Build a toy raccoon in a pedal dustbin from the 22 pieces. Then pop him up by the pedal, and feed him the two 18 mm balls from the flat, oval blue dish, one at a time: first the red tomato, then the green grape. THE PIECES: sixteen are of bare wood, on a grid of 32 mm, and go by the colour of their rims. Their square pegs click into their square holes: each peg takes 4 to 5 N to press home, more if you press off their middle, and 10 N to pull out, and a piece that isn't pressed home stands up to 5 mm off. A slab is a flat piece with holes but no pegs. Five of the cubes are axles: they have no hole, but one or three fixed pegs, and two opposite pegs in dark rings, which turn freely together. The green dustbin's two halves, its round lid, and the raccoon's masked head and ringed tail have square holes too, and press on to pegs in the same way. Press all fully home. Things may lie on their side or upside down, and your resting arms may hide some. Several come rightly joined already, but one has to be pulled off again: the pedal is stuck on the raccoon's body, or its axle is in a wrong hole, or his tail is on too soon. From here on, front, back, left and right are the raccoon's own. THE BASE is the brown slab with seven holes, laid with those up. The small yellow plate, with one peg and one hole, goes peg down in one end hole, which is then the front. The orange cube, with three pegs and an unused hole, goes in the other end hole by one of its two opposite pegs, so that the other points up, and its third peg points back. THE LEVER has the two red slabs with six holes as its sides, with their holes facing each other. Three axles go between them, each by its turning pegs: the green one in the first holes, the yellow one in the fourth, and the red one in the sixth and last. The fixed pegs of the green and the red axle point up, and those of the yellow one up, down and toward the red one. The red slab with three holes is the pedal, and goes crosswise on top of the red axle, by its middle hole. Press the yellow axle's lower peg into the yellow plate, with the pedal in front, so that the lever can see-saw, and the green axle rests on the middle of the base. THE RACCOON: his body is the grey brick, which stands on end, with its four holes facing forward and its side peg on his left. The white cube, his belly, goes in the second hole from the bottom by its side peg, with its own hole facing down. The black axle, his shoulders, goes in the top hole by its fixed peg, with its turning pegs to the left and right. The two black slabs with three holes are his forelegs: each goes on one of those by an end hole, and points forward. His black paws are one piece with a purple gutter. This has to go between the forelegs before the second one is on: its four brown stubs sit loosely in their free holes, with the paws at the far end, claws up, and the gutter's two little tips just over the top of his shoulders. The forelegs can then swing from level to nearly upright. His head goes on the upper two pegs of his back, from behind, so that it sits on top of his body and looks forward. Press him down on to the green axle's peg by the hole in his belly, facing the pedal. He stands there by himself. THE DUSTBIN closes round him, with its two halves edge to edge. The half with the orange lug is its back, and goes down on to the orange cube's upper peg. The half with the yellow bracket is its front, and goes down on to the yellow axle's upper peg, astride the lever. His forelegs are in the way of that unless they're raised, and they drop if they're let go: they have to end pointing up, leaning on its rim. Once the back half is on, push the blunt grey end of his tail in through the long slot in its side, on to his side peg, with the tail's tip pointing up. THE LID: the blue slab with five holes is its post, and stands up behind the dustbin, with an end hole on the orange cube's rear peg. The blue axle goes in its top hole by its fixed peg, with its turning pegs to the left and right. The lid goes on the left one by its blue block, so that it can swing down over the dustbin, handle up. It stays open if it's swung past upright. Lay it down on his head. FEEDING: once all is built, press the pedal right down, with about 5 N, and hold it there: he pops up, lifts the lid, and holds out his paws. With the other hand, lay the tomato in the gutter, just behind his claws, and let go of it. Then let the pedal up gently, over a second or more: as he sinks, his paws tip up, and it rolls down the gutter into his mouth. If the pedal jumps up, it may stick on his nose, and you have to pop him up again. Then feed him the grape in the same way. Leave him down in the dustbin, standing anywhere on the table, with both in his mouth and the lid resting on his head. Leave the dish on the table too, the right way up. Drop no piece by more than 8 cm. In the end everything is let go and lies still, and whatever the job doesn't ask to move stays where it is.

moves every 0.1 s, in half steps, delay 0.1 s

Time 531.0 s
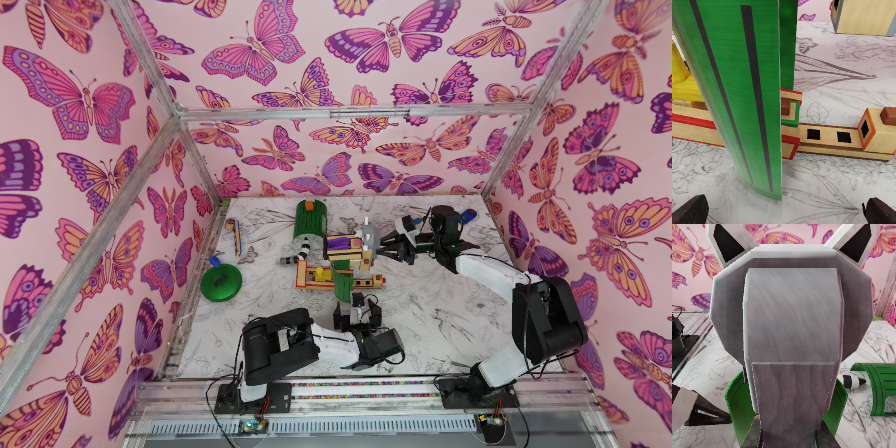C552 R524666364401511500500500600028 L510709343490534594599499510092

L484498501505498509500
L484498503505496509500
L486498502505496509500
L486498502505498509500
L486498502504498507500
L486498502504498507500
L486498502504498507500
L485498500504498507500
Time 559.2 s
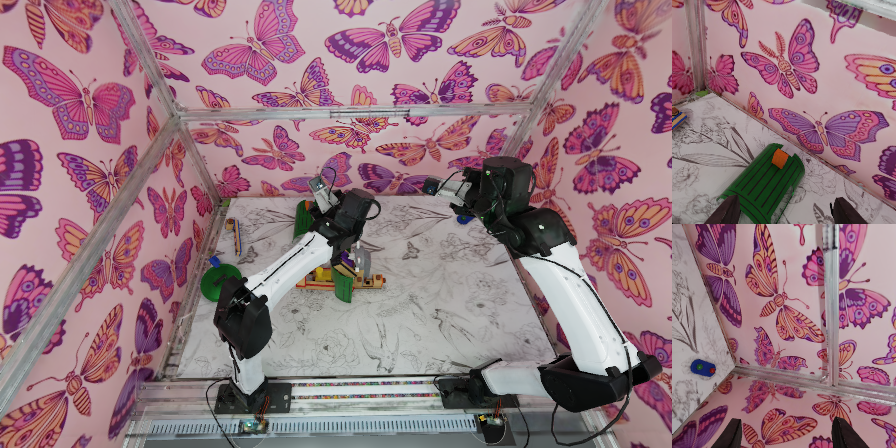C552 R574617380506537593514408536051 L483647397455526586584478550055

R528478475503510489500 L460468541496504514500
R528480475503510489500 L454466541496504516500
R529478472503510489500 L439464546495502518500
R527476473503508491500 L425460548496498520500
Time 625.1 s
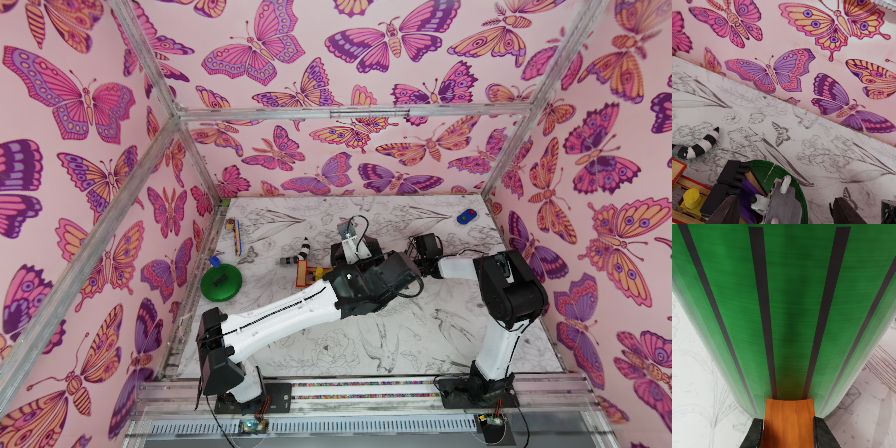C552 R528709363407536499499501600028 L507642357486532594591467525054

L449446553500482466500
L464478559493488471500
L479504567487494472500
L486522577482496476500
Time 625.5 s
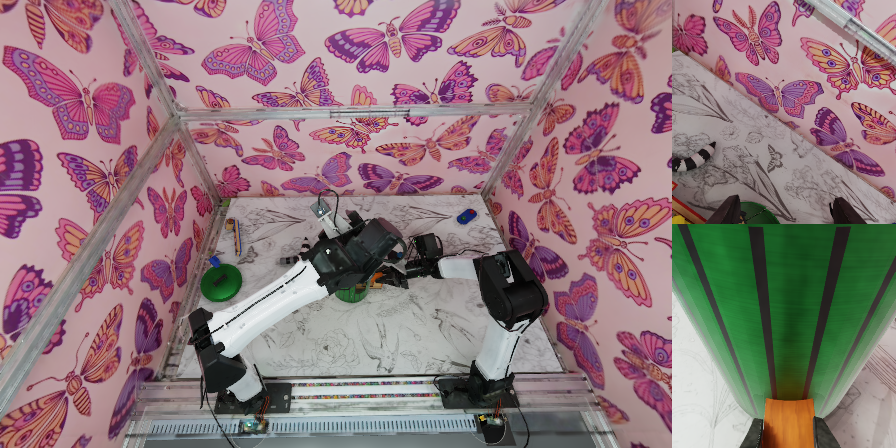C552 R528709363407536499499501600028 L497633366479533592580452535054

L490532583480500477500
L490530583482502474500
L488526579484504474500
L485520580487504471500
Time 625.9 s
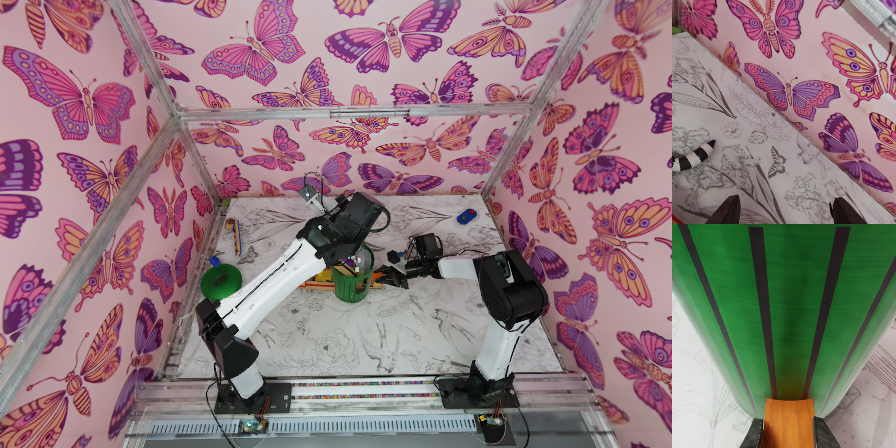C552 R528709363407536499499501600028 L492638380477543587573449544054

L484520578489506470500
L484518578491506471500
L482520579492508473500
L482520579491510478500
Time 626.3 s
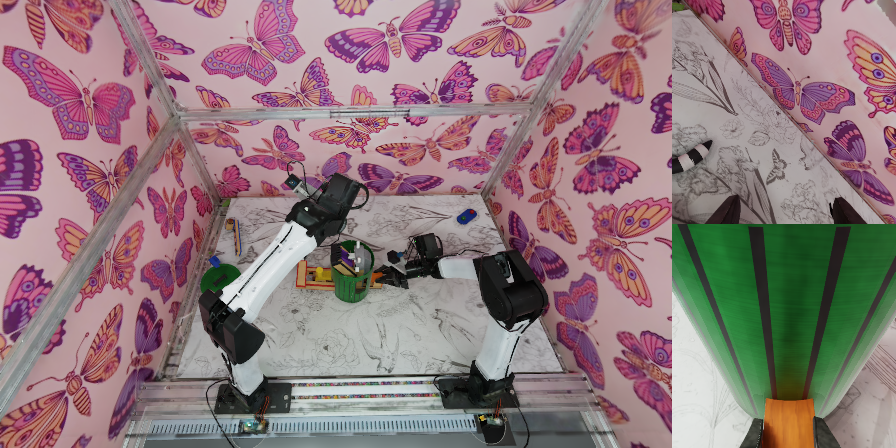C552 R528709363407536499499501600028 L485642390479551583567445550054

L481522575490512480500
L482536566487520491500
L486550557481528500500
L496548543483530505500
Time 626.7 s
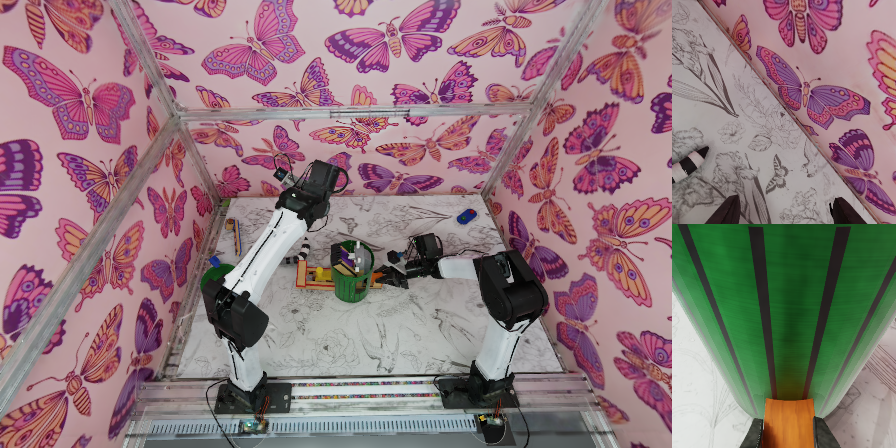C552 R528709363407536499499500600028 L477648402483559579563445555054

L502560535478534511500
L504566528476538516500
L502574520472542519500
L498580513469542522500
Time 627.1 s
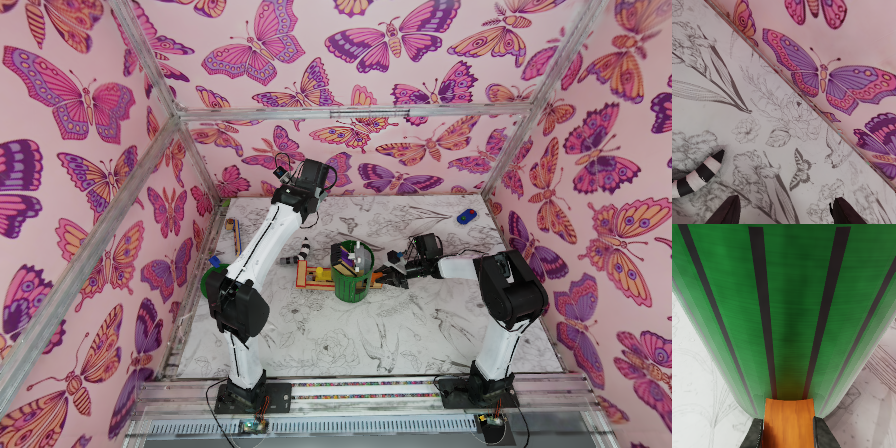C552 R528709363407536499499500600028 L474658406488568573572456553054

L497584505469544522500
L498588499467546523500
L498592494467548521500
L496592493467548521500
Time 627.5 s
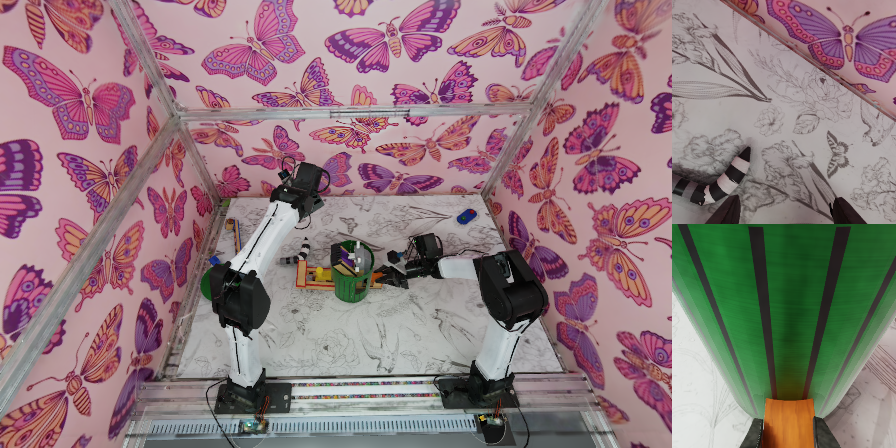C552 R528709363407536499499500600028 L472667407492576565584470546054

L496594489466548519500
L496592487465550517500
L497590482466550512500
L496590480467548510500
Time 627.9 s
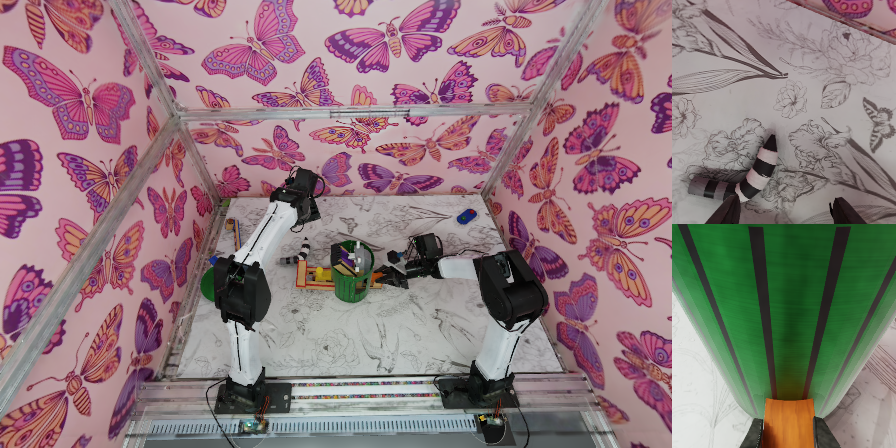C552 R528709363407536499499500600028 L470681405495586551595488529054

L495588478469546507500
L498584480472544504500
L499578484476542503500
L501576483477540501500
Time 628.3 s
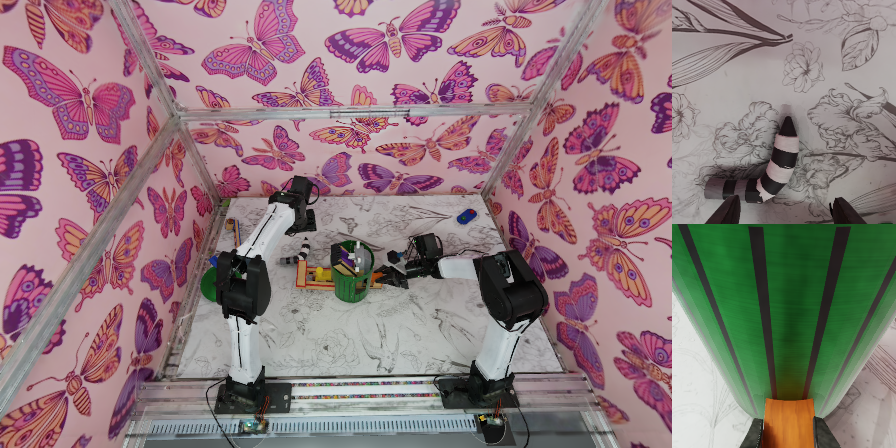C552 R528709363407536499499500600028 L467692402498592540599496514054

L502570487479534498500
L503564489482530497500
L505552490486524496500
L506544492490520495500
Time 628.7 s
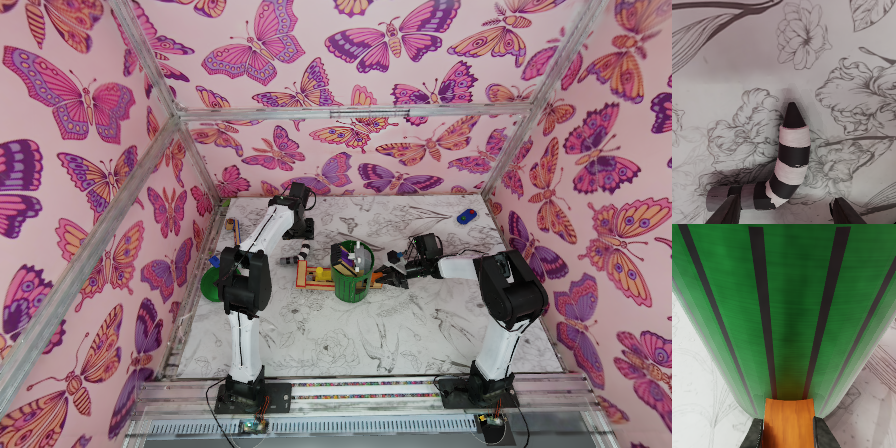C552 R528709363407536499499500600028 L466701400501595530600499499054

L508536498492516494500
L506534500494514494500
L504534501494512494500
L504534501494510494500
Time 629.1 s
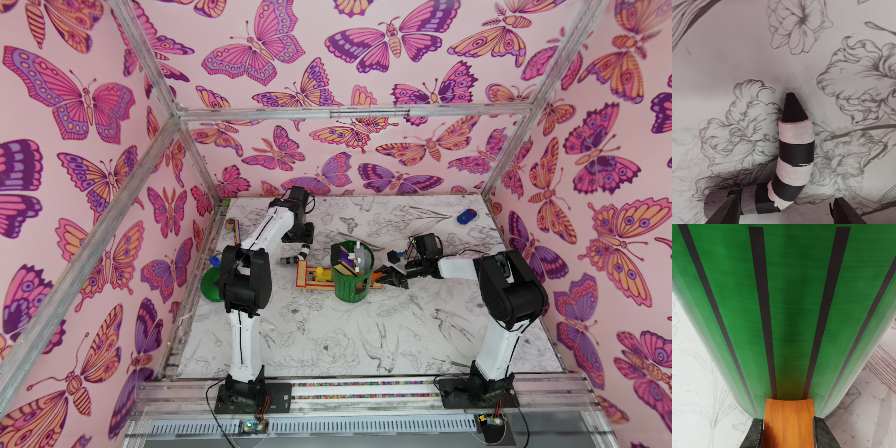C552 R528709363407537499499500600028 L466706398503597525600499491054

L504534501494510494500
L507534502496510493500
L507528502496508495500
L507522502498506494500
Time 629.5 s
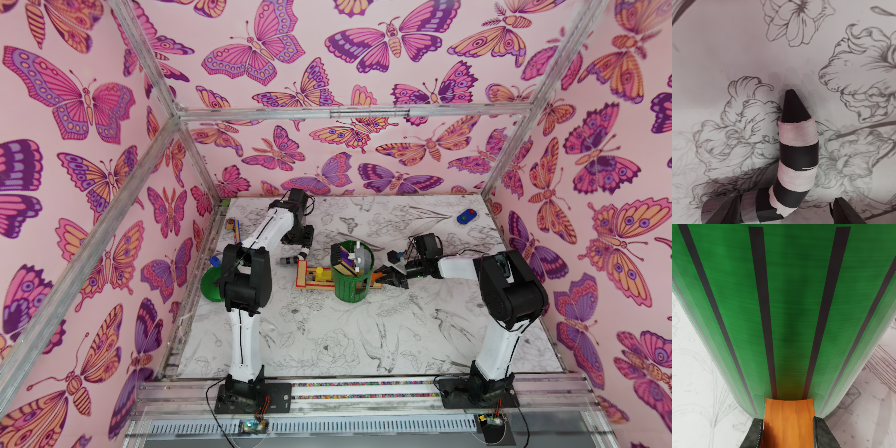C552 R528709363407537499499500600028 L465709398503597523599499488054

L507516504498504494500
L507514504498504494500
L507512504498502494500
L507512504498502494500
L507512504498502494500
L507512504500502494500
L507512504498502492500
L506512505498502494500
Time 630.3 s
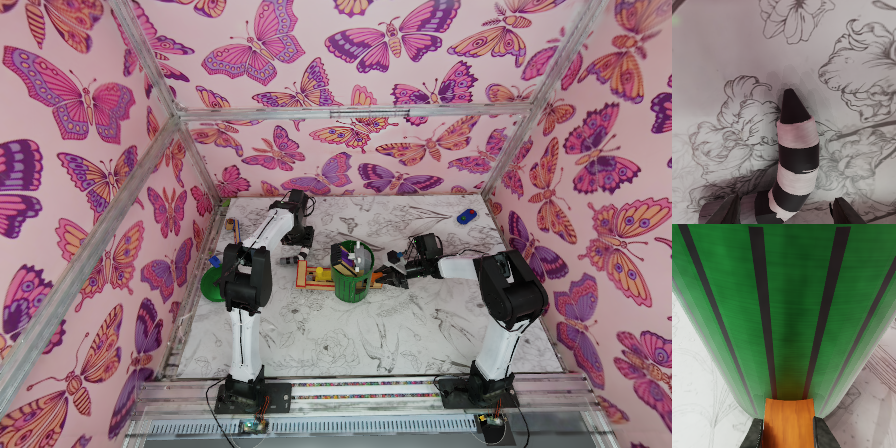C552 R528709363407537499499500600028 L466710398504597522599499487054

L505510503498502494500
L505508503
L503504503
L504504505
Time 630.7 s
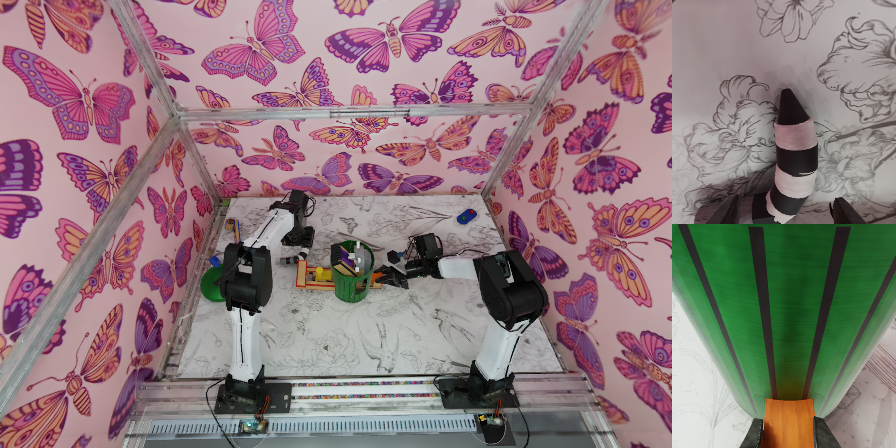C552 R528709363407537499499500600028 L466711398504598522599498487054

L504504505
L504504505
L503504503
L503504503
L504504505
L503504503
L504504505
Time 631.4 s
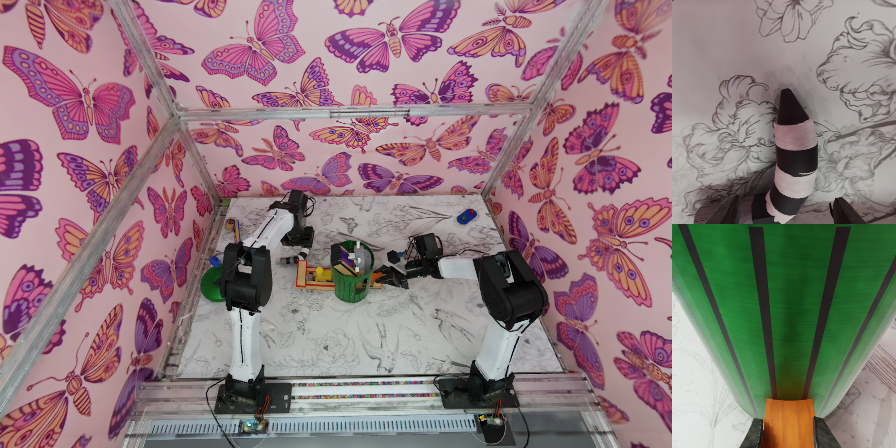C552 R528709363407537499499500600028 L466711398505598521599498487054

L503504503
L503504503
L504504505
L503504503
L510516505503504495500
L517528507504504493500
L519532507504506493500
L519532507505504494500
L516528510503504495500
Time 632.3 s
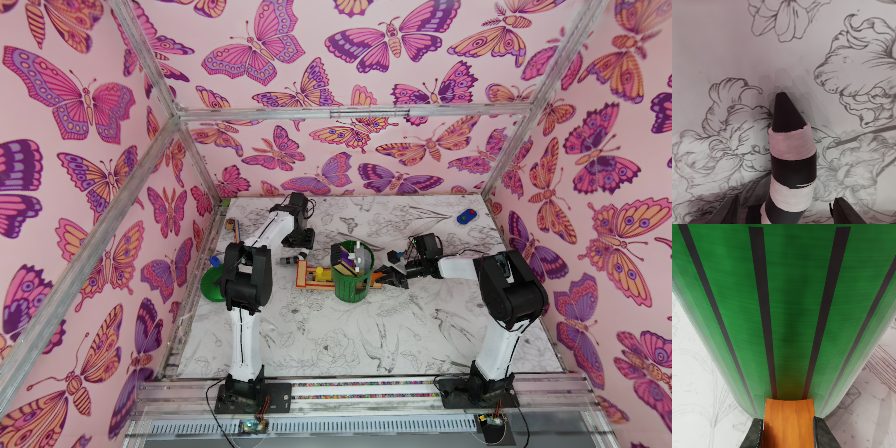C552 R528709363407537499499500600028 L467714398507597522599496486054

L514526510
L511524509
L511522507
L511520507
